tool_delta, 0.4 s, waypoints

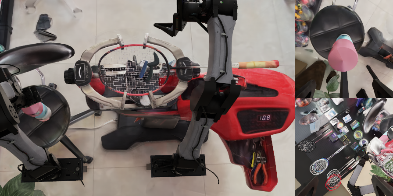R 112 714 483, -90 37 24, 17 79 -59, 91. L -382 1091 262, -6 99 11, 87 0 50, 92. Camera 1932, 11 96 26, 99 -11 0

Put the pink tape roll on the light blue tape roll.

done
